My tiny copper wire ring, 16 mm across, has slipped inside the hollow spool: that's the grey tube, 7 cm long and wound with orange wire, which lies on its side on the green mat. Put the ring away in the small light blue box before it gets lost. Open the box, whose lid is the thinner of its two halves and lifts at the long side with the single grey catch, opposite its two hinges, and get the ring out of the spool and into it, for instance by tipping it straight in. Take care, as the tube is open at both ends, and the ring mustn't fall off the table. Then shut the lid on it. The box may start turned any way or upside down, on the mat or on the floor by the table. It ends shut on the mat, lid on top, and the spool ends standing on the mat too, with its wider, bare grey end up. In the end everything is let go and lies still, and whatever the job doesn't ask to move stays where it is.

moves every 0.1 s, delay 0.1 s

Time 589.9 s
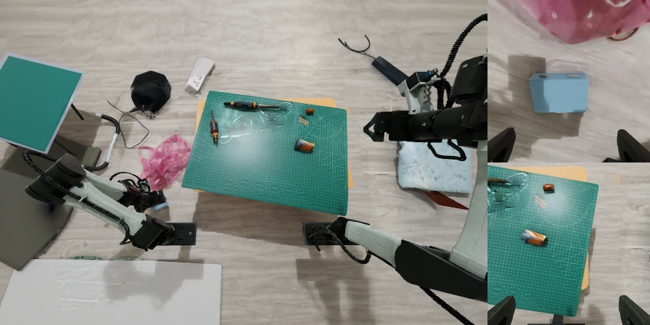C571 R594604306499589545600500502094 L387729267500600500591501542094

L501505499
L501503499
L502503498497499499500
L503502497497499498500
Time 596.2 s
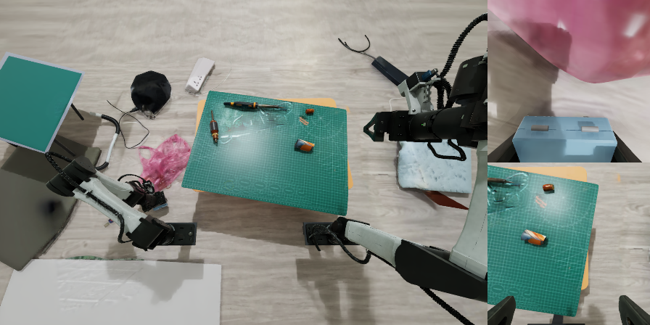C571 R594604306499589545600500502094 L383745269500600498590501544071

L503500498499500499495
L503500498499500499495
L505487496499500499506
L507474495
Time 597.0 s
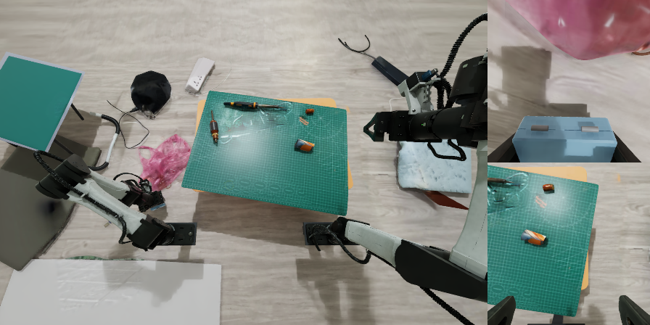C571 R594604306499589545600500502094 L382735269498600499591502542071

L485430512497517497500
L492429507495519495500
L496426503495519494500
L500424500495519494500
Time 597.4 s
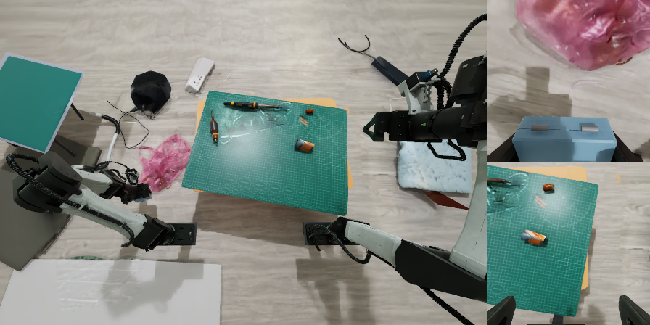C571 R594604306499589545600500502094 L374714276495600501596505528071

L507422495495519494500
L512422491495519494500
L518421486495518494500
L521421484495518495500
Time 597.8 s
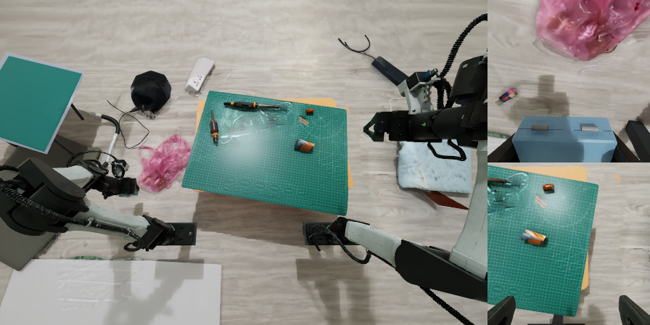C571 R594604306499589545600500502094 L371692278495600501599505511071

L526422480496518495500
L529423477496518495500
L534427478496518495500
L537430480496518495500
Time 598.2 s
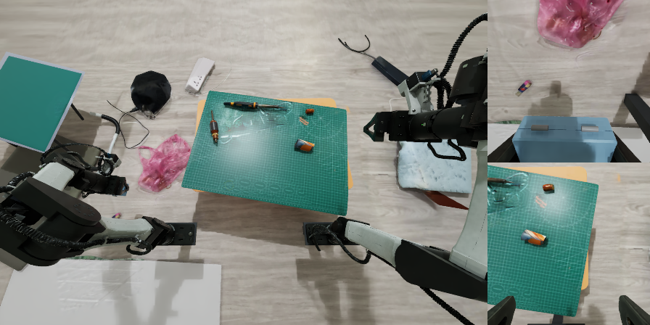C571 R594604306499589545600500502094 L375666275495600501600505492071

L539442495496518495500
L540452509496519495500
L539467524496518495500
L535477528497515496500
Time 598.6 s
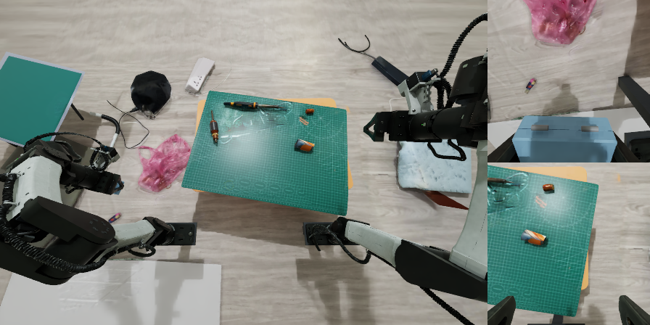C571 R594604306499589545600500502094 L381653277496600500597504477071

L530484528497511497500
L529490528497509497500
L529491530498508497500
L530490532499508498500
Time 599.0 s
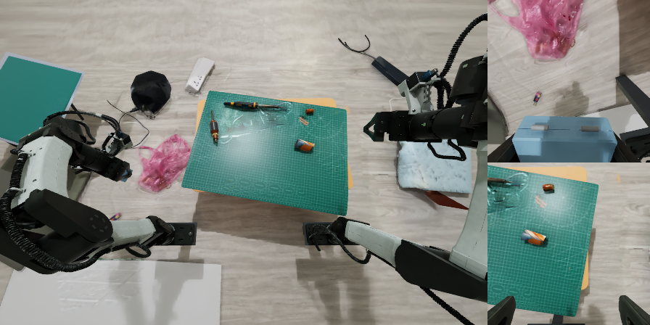C571 R594604306499589545600500502094 L389650289497600499592503460071

L523491523499504498500
L526492521499504498500
L530492521498505498500
L535492526498506498500
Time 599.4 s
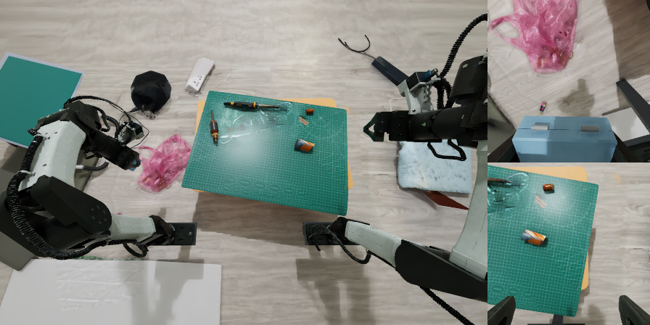C571 R594604306499589545600500502094 L396649299497600500588502452071

L528493518499505499500
L528493514499503499500
L532493514499504499500
L537494521499506499500
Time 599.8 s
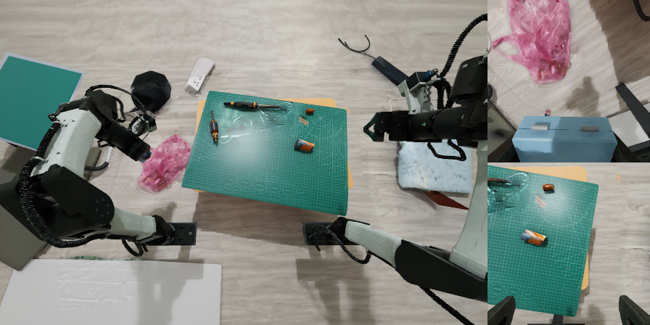C571 R594604306499589545600500502094 L405649308497600500583502444071

L531494515499504498500
L530495512498503498500
L533494511498503499500
L541494515499505499500
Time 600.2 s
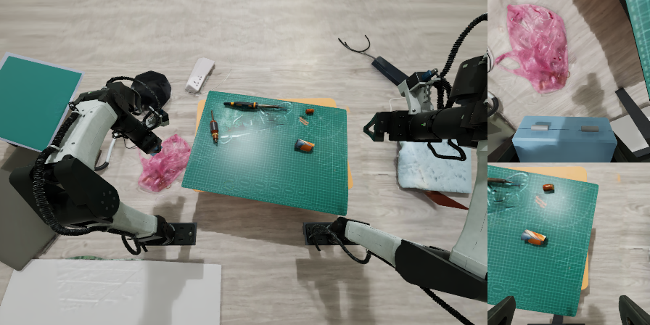C571 R594604306499589545600500502094 L413649315497600500578502438071

L537495510498505499500
L535495507498504499500
L536495507498504499500
L542496508498505499500
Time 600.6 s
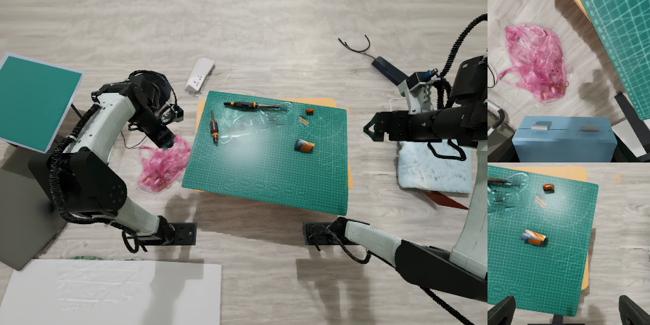C571 R594604306499589545600500502094 L424650320497600500573502432071

L537496505498504499500
L537496502498504499500
L538496500498504499500
L543496502498505499500
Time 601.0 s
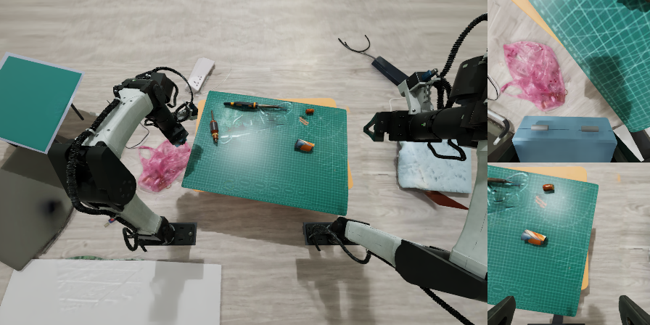C571 R594604306499589545600500502094 L435651324497600501567502426071

L548498500498506499500
L549499497498506499500
L547498495498505499500
L533496496498502499500
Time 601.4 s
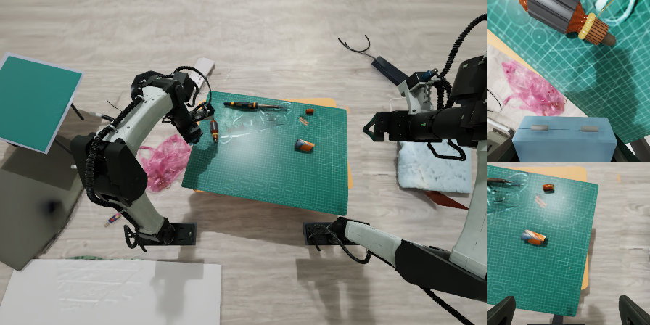C571 R594604306499589545600500502094 L451653326497600501559502419071

L534496494498502499500
L537498492498503500500
L544499490497504500500
L537498490497504500500
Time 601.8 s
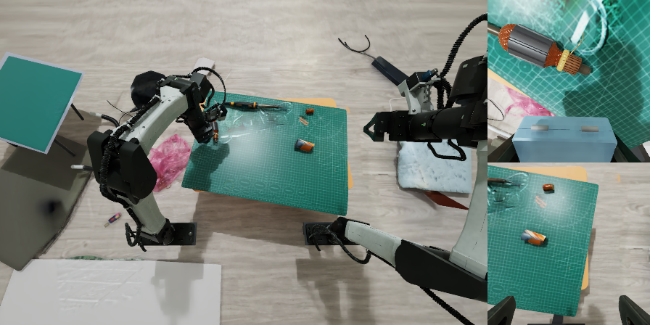C571 R594604306499589545600500502094 L460653327497600501556503417071

L535498487497504500500
L535498485498503500500
L541499485498504500500
L535499486498503500500
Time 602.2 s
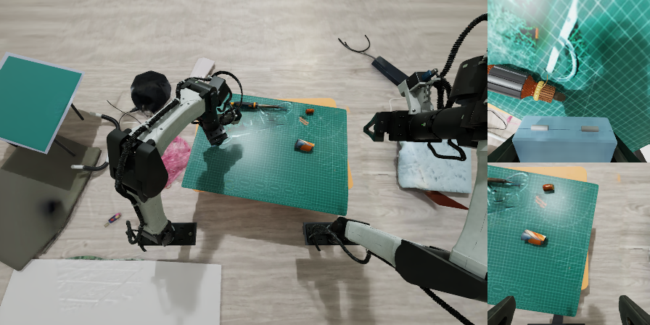C571 R594604306499589545600500502094 L472655326497600501550503413071

L536499484498504500500
L534499482498503500500
L539500481498504500500
L542501477498505500500
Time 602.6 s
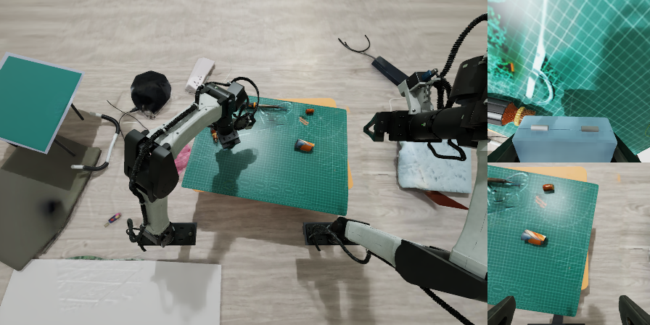C571 R594604306499589545600500502094 L485657322497600502543503410071

L543502473498505500500
L541502472498505500500
L528498481
L528499481498502500500
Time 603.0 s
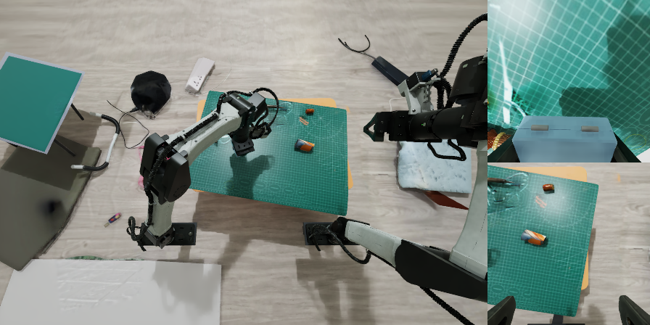C571 R594604306499589545600500502094 L497659316497600501535502406071

L530499478498502500500
L535501472498504500500
L528501473498503501500
L529500472498504501500
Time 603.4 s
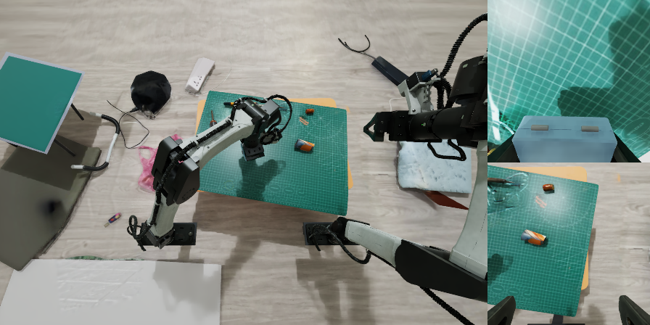C571 R594604306499589545600500502094 L507661312498600502530503405071

L531500475498503501500
L535501473498504501500
L526501476497502501500
L523504474497502502500
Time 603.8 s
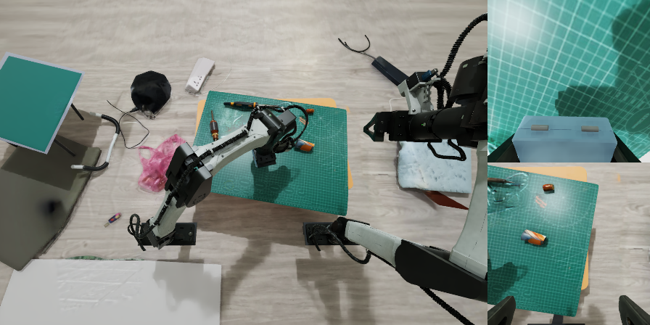C571 R594604306499589545600500502094 L519663305499600503523503403071

L520504477497502502500
L521504480498502501500
L517503482
L509506484498500502500
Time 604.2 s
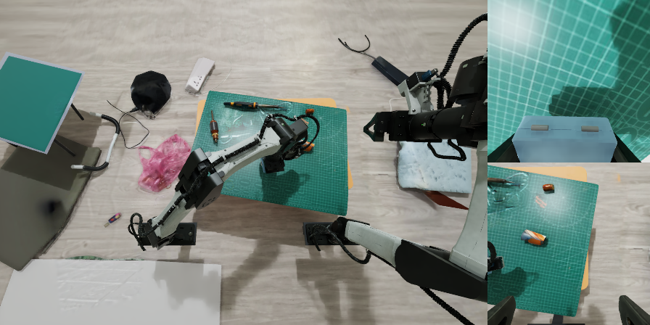C571 R594604306499589545600500502094 L525665302498600503520503402071

L504507488
L501508491498499501500
L500510492
L500512492
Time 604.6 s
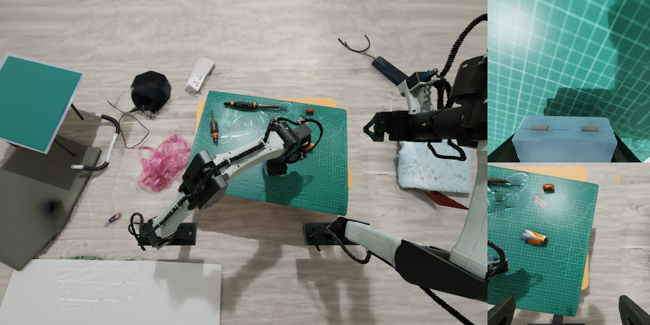C571 R594604306499589545600500502094 L526668300498600502519502402071

L501511492
L502510493
L502510493
L502508493
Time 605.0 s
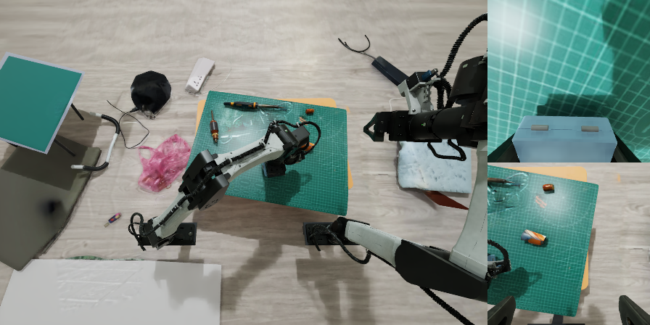C571 R594604306499589545600500502094 L526671300497600502519502402071

L502504494
L502502494
L501503493
L501503493
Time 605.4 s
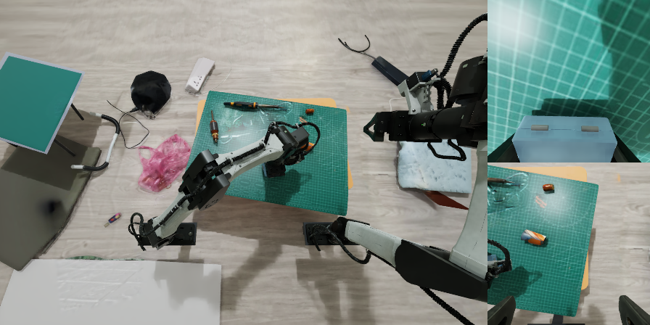C571 R594604306499589545600500502094 L526671300498600502519502402071

L501502493
L501502493
L501502493
L501502493
L501502493
L501502493
L501502493
L500502494
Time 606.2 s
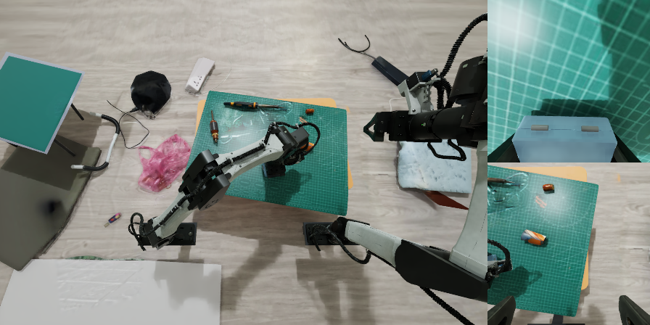C571 R594604306499589545600500502094 L526672300498600502520502402071

L500501495
L500500497
hold
hold
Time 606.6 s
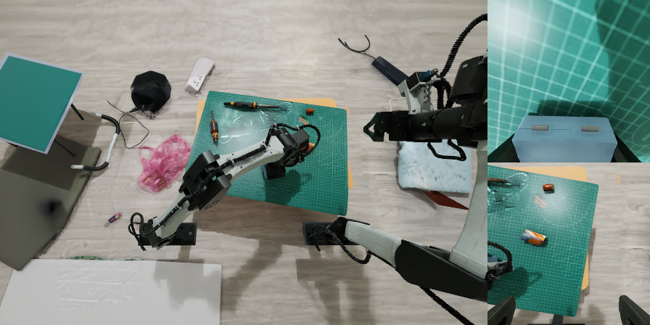C571 R594604306499589545600500502094 L526672298497600501520502402071

hold
hold
L501498499
L501498499
L501498499
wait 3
L501498500500500500514
L501498500500500500511
L501498500500500500506
hold
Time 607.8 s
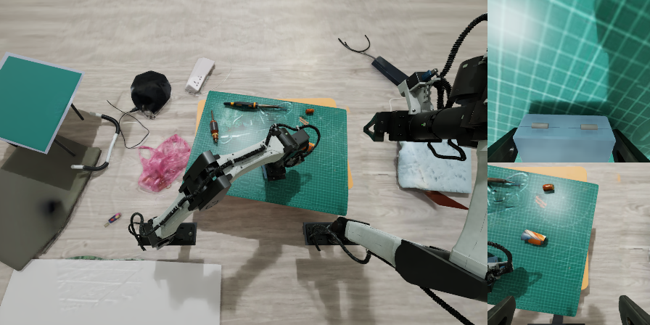C571 R594604306499589545600500502094 L526672298497600501520501402083

hold
hold
L500498501500500500513
L500498501500500500513
L500499500500500500507
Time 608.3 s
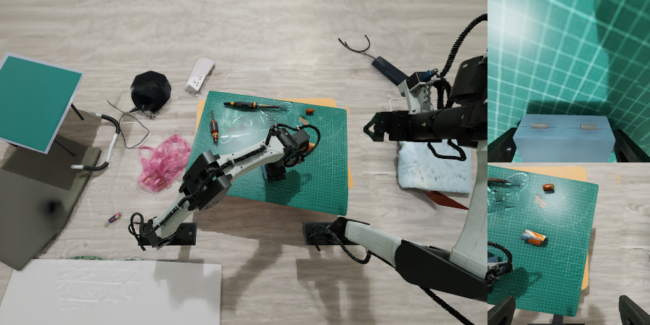C571 R594604306499589545600500502094 L526672298497600501520501402091

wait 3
L500497501
L500496500
L500484501
L498472501
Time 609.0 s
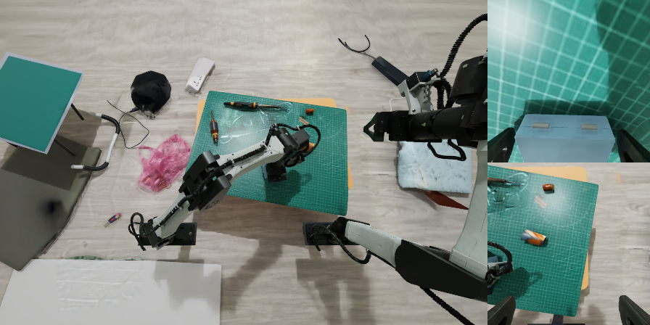C571 R594604306499589545600500502094 L527672298497600501520502402094

L489466507500496499500
L476467513500493499500
L468469515499491499500
R494505503498495499500 L462461522501488497500
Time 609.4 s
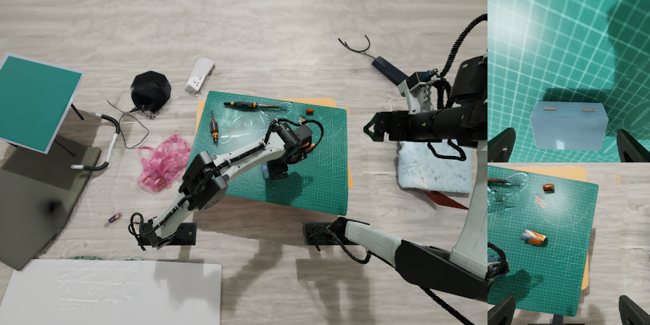C571 R594604306499589545600500502094 L525666300498600501523501403094

R487510505496491497500 L461457526502487496500
R482515507495487496500 L461457525503487495500
R486514506495488496500 L470468516502490497500
R488515507495488495500 L469471514501490497500
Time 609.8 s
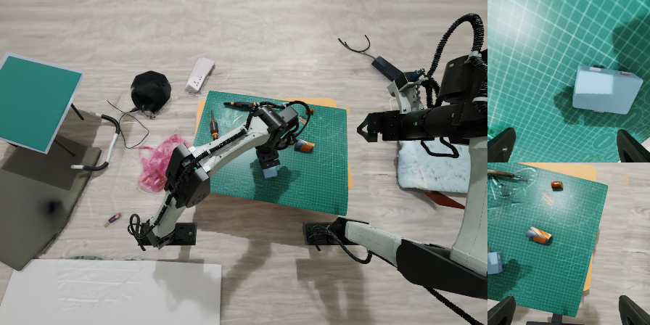C571 R589607307495591542599500512094 L515656309502600503536502407094

R487516508495487494500 L467471514501490497500
R482518509494484493500 L461467517502488496500
R488515508495488494500 L467469515502490496500
R489515508496488494500 L467467514503490496500
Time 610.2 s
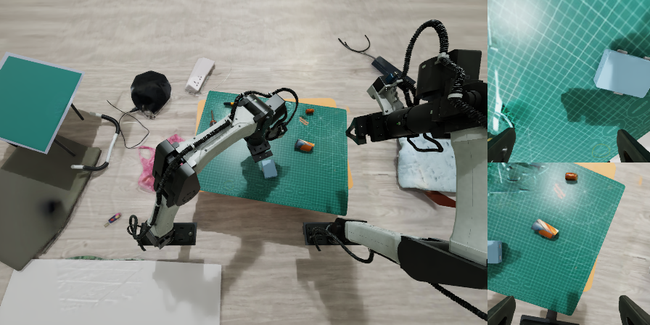C571 R584610308494593537597497524094 L508652313504600504544502410094

R487515508496487493500 L466468511503490496500
R482518509495484493500 L461467512502488496500
R487515508496488494500 L467472509502490497500
R489516507496488494500 L465471509503490496500
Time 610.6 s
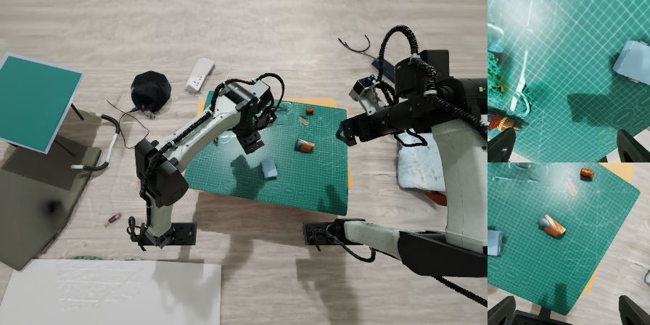C571 R578614310493595531592494538094 L498644319507599507555503416094

R488515506496488494500 L464471506503490496500
R483518506495485493500 L459468507503488496500
R486516505496487494500 L465470507504490496500
R487516504496487494500 L463471505504489496500
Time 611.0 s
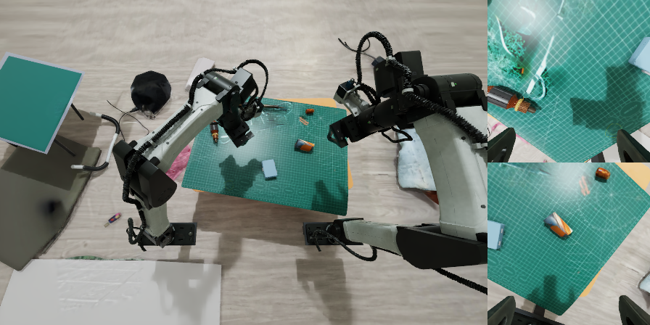C571 R573618311493596526587493550094 L489638322509599511563503422094

R486516503496487493500 L462472502503489496500
R483519503495485493500 L457471502503487496500
R487517503496488494500 L464474502503490497500
R487517502496487493500 L463474499504490497500
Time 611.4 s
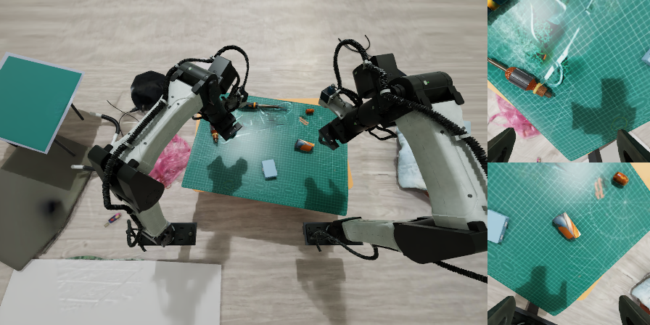C571 R568621312494597523580491559094 L480632324511598514570502429094

R485517501496486493500 L462475496504489497500
R481520501495483492500 L457472496504487496500
R480522500494483492500 L452469496506485496500
R482522499494484492500 L453469494506485496500
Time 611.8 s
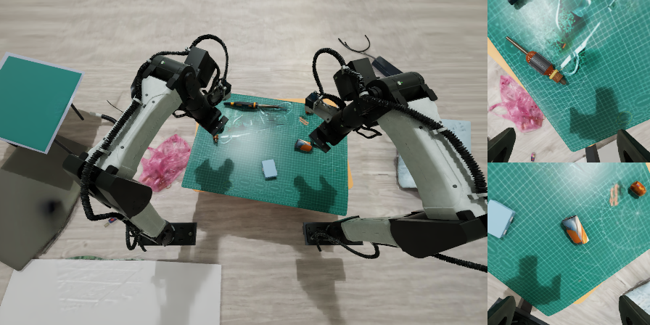C571 R562625312496598518571490570094 L469627325511598518578503438094

R482520497494484492500 L454471491506486496500
R488516497496487493500 L465478492505489496500
R488517497496487493500 L465480490504489497500
R487518496496486492500 L464480488504488497500
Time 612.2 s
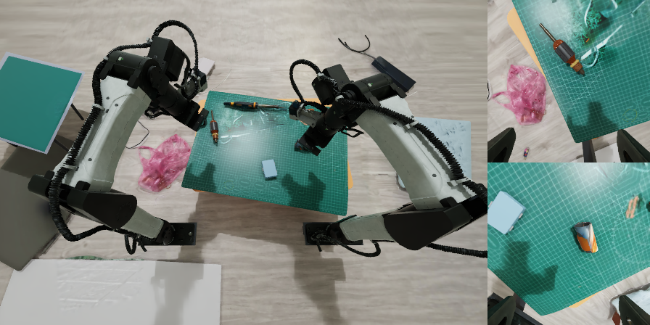C571 R556629311498599514559490580094 L457619324511596524586503449094

R484521495494484492500 L458477486505486497500
R488518495495487493500 L465479487505489497500
R489518494495487493500 L466478486506489497500
R488517493495486492500 L466479485506489497500
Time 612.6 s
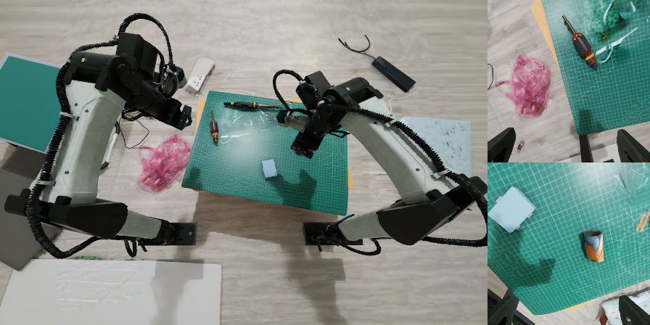C571 R551633310501599511548490587094 L446614321510595529592502460094

R484520492495484491500 L459479484506486497500
R489518493495487492500 L467482486505489497500
R487520491495484491500 L481487489504493498500
R483523488494481490500 L494493492502498499500
